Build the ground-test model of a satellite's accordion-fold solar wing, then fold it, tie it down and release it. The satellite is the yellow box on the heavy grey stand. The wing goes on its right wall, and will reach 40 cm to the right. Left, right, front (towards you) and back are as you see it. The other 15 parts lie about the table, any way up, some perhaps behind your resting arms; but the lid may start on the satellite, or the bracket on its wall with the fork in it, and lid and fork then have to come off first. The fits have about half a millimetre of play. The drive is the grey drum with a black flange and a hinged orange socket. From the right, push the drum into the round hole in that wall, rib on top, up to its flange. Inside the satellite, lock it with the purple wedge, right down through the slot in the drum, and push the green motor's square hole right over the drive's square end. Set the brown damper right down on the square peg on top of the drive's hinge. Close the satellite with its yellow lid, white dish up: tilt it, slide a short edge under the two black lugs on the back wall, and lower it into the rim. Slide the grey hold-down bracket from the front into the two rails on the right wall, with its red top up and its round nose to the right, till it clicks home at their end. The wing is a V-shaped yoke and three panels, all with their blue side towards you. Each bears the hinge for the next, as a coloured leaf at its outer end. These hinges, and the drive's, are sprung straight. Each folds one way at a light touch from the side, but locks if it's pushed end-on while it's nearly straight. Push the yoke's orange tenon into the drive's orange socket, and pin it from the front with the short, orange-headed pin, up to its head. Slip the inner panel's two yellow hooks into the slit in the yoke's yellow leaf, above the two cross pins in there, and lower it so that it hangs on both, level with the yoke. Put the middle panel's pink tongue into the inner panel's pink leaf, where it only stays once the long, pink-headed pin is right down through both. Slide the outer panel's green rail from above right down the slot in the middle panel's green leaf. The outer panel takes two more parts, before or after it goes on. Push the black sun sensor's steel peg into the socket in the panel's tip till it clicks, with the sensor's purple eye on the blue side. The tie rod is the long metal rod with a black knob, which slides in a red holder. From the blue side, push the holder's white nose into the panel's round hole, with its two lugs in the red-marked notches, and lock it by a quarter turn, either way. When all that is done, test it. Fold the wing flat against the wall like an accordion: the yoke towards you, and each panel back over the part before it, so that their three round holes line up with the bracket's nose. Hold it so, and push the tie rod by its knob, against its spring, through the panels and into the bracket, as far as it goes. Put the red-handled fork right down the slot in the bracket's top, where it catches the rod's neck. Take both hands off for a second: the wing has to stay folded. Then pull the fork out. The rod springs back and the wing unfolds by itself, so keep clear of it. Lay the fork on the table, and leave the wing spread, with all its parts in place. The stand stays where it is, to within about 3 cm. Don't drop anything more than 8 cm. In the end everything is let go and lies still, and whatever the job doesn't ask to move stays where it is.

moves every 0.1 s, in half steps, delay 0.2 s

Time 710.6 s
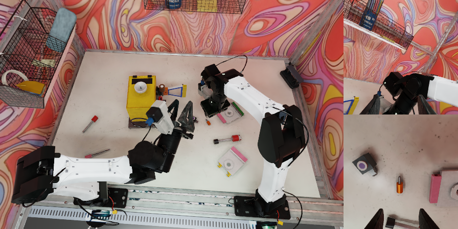C562 R543696355496600505589501545041 L510626329535477591578454458046

R505540479487498489500
R505534479488498491500
R504528482488498491500
R504522482490498493500
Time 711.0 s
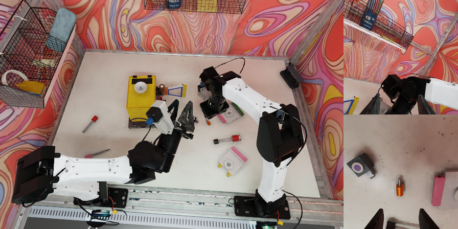C562 R543699355498600504590500544041 L510626329535477591578454458046

R504522482490496493500
R504520482491496492500
R504520482490496493500
R506520481490496493500
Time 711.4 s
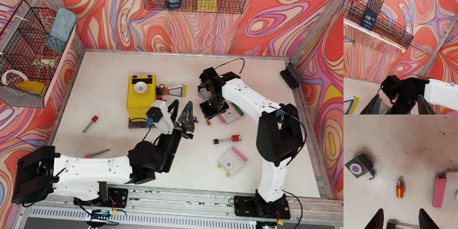C562 R543699355498600504590500543041 L510626329535477591578454458046

R503520480490496493500
R503518480490496493500
R505518479490496493500
R505518479490496493500
R503518480490496493500
R504518482490496493500
R504518482490496493500
R504518482490496493500
R504518482490496493500
R504518482490496493500
R503516483491496492500
R502510486494496495500
R503504488495498496500
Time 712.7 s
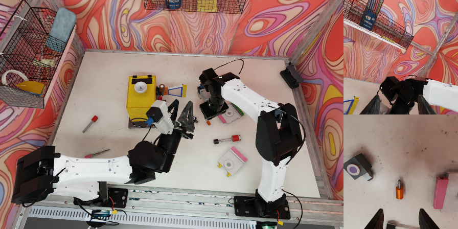C562 R543701355499600503590500544041 L510626329535477591578454458046

R504500492
R504500492
R504500492
R505500494
R504500492
R504500495
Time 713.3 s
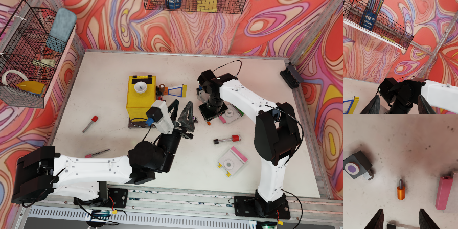C562 R543702354500600501590500544041 L510626329535477591578454458046

R504500495
R502500496
R502500496
R502500496
R502500496
R502500496
R502500496
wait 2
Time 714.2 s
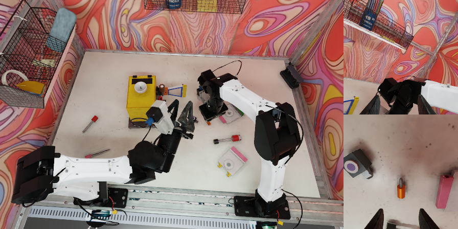C562 R543702353500600501590500544041 L510626329535477591578454458046

hold
hold
hold
R502512499500498500500
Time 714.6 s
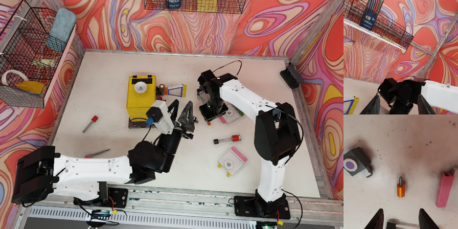C562 R543702353501600500590499544041 L510626329535477591578454458046

R502524496499496498500
R502536496
R500540500
R496532505
R494524509
R494520509
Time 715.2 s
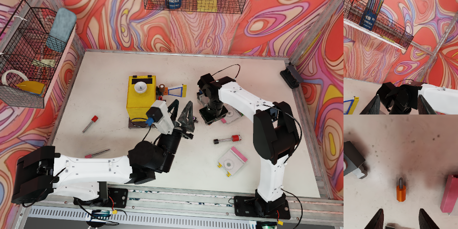C562 R544706351502600497589499545041 L510626329535477591578454458046

R496518508
R496520505
R496520505
R496520505
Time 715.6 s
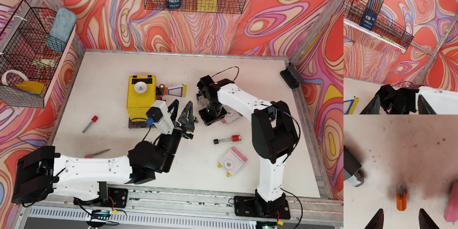C562 R544709352502600498589499545041 L510626329535477591578454458046

R496518505
R496514505
R498508504
R498506504
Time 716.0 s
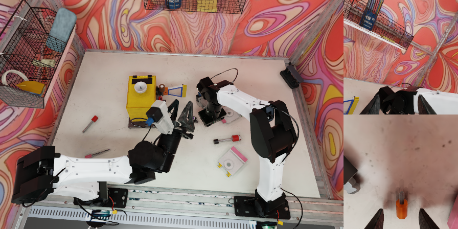C562 R544711352502600498589499545041 L510626329535477591578454458046

R498504504
R498504504
R500504503
R500504503
R498504501
R500504503
R500504503
R498504504
R498504504
R498504504
R500504503
R500504503
R498504501
hold
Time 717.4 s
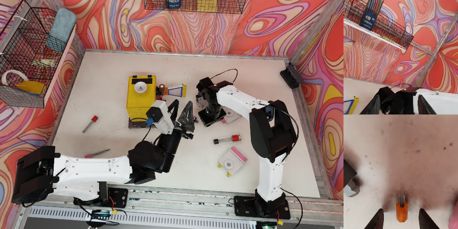C562 R544712352502600499589499545041 L510626329535477591578454458046

hold
hold
R498502501501498502460
R498502501501498502460
R498500501501498502482
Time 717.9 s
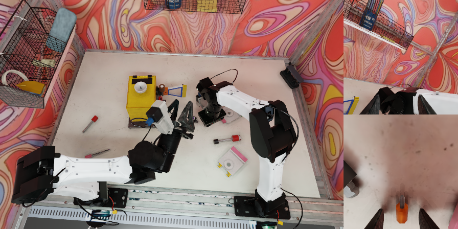C562 R544712352502600499589499546029 L510626329535477591578454458046

R500500503501500502490
R500500503500500500490
R500500503501500502490
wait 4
R502486503
R502470503500502503490
R502454503500508503490
R498438501501514502490
R496436501504528502490
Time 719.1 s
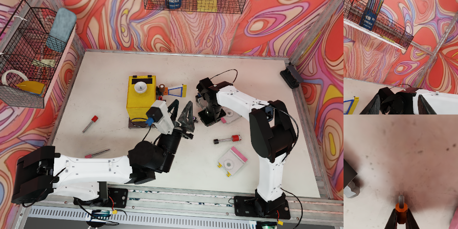C562 R544712352502600499588499547011 L510626329535477591578454458046

R498442497504540502491
R499448496505550504491
R498452497508554504491
R496454498508558504491
